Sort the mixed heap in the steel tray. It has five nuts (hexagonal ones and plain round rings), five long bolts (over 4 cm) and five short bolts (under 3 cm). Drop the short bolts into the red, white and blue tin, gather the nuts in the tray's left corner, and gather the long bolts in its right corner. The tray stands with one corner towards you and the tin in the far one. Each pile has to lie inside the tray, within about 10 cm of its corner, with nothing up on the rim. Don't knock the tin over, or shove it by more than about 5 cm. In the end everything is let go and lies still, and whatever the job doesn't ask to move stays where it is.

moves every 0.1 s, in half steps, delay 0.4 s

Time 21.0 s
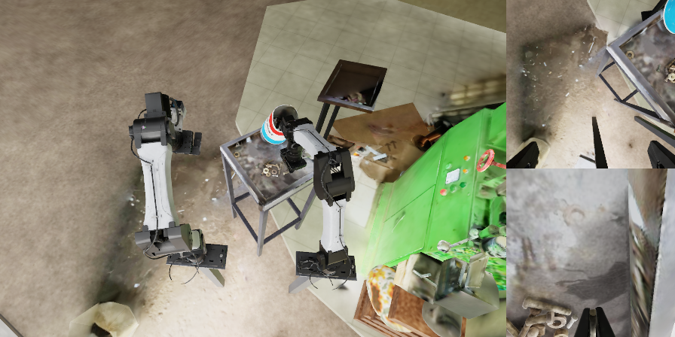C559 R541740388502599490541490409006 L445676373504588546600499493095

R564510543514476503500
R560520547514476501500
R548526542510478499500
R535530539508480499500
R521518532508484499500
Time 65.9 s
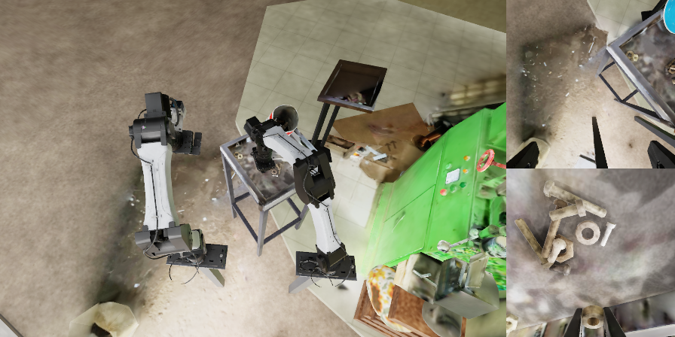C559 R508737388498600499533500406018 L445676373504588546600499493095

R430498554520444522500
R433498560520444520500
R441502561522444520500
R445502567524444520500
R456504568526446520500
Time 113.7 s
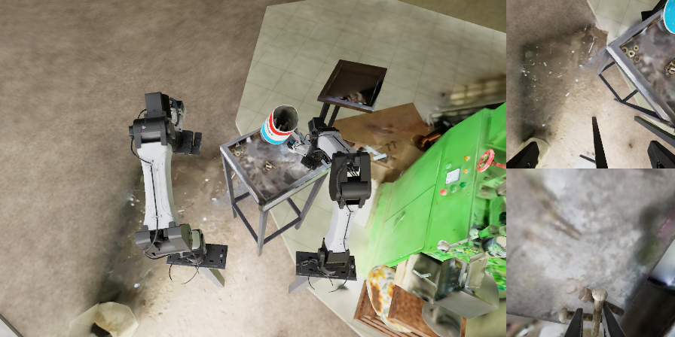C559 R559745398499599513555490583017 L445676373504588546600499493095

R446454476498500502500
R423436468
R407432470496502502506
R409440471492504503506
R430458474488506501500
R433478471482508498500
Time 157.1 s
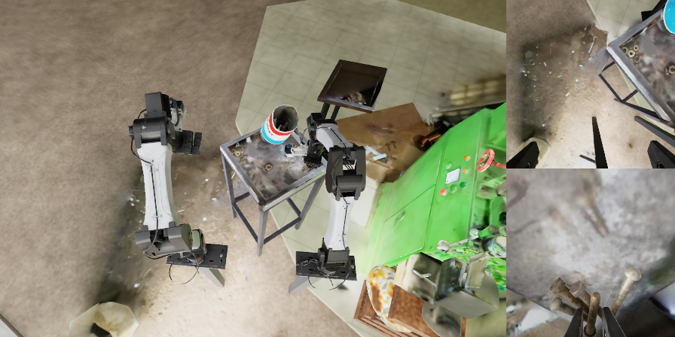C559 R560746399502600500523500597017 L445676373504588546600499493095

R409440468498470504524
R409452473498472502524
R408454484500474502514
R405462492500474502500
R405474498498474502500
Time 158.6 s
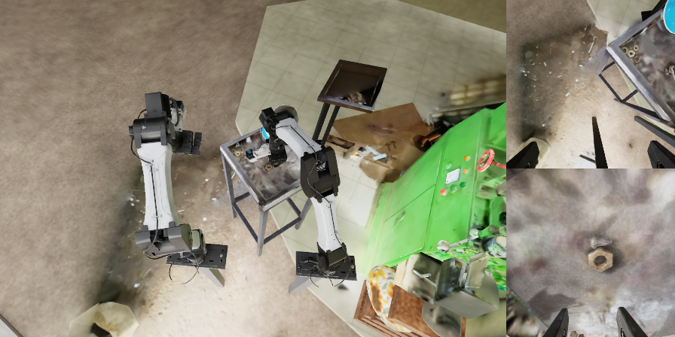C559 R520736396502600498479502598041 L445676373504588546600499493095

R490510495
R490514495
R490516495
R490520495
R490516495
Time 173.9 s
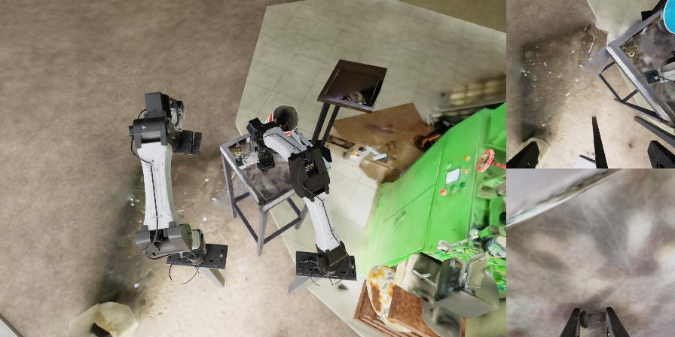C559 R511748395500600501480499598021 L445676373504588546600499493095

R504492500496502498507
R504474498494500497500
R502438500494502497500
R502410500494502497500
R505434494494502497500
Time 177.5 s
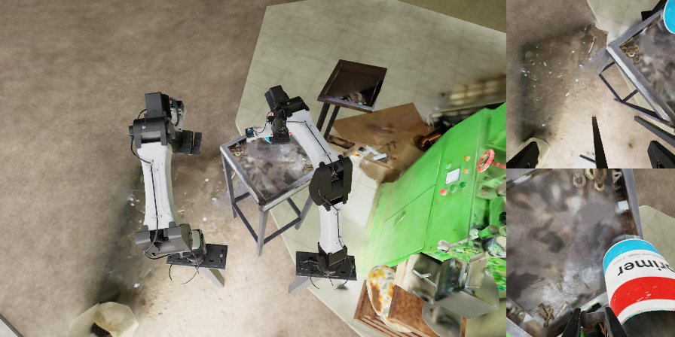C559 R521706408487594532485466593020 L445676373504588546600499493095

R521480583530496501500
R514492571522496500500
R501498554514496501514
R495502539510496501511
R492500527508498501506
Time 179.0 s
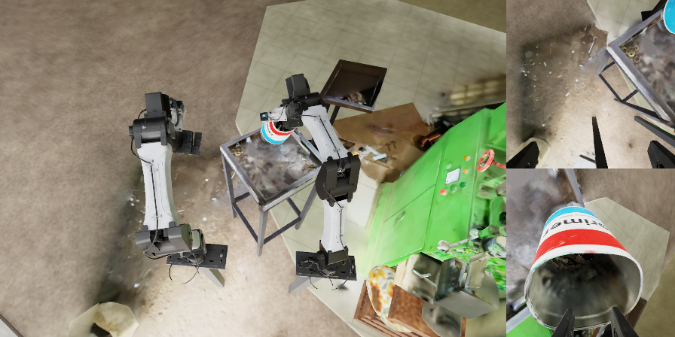C559 R531702424487585551484448584032 L445676373504588546600499493095

R512478451510500503510
R507482469510500503500
R504484478510500503500
R504486482510500503500
R504488482510500503500
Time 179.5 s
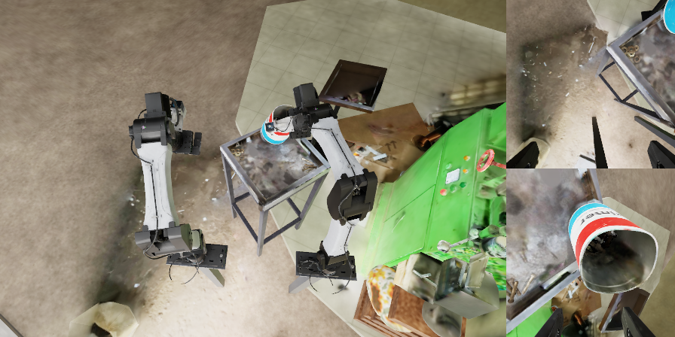C559 R536696408486585552485447583050 L445676373504588546600499493095

R503484486510500503500
R501482492510500503500
R499484494510500503500
R501490494508500503500
R501492492508500503500
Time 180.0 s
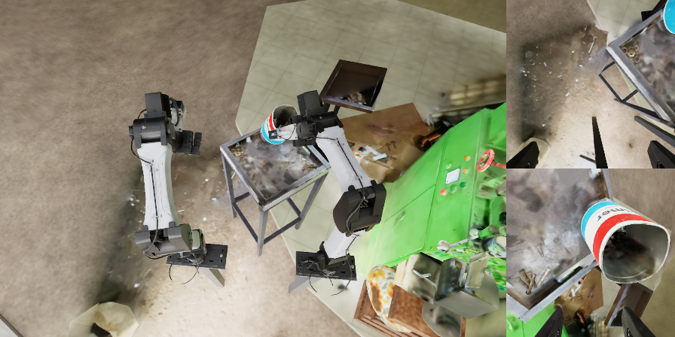C559 R538695401486584552485446583050 L445676373504588546600499493095

R501490492508500503500
R500490498508500503500
R498488504508500503500
R497492508508500503500
R497492508508500503500
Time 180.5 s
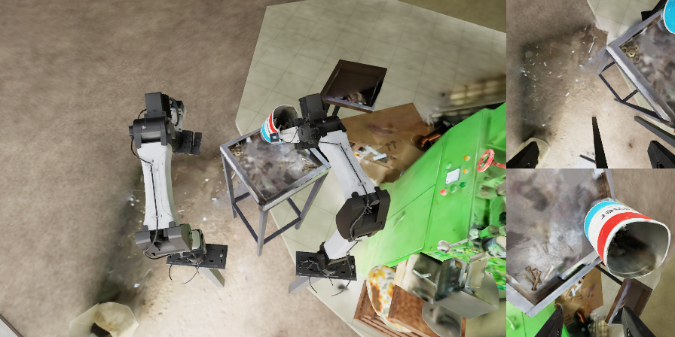C559 R538694399486584552485446583050 L445676373504588546600499493095

R497492508508500503500
R497492508508500503500
R497492508508500503500
R497492508508500503500
R497492508508500503500
R497492508506500503500
R497494506
R498498504
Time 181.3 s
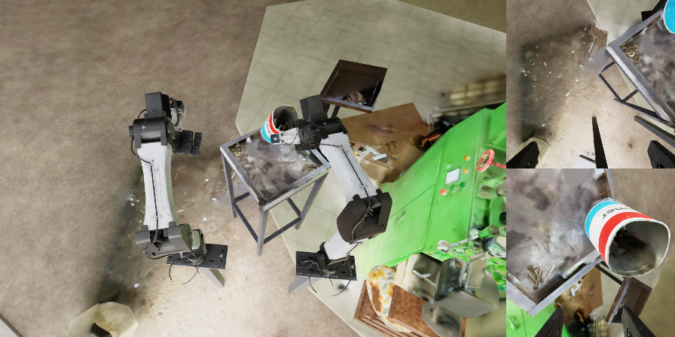C559 R539694398486584553485445582050 L445676373504588546600499493095

hold
hold
hold
hold
hold
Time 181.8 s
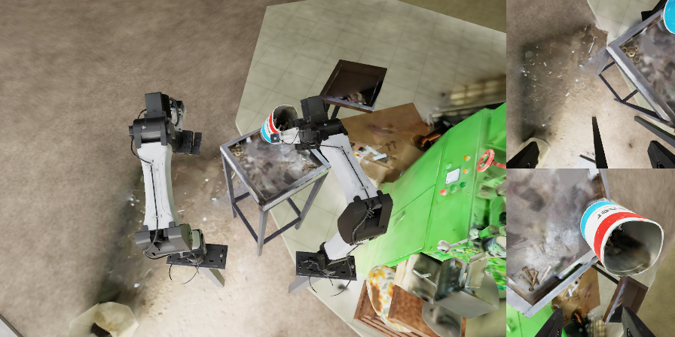C559 R538693399485582556485443581050 L445676373504588546600499493095

hold
hold
hold
hold
hold
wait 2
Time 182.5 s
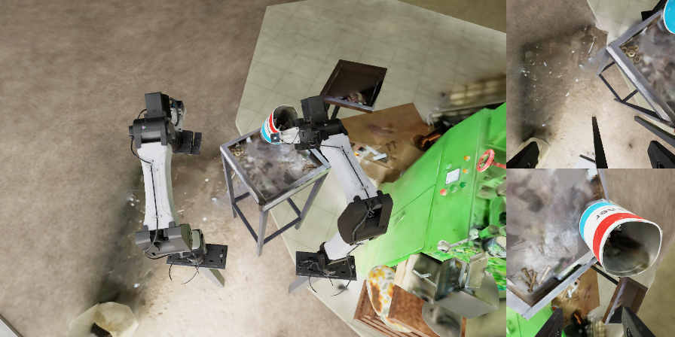C559 R538693399485582556486442580050 L445676373504588546600499493095

done
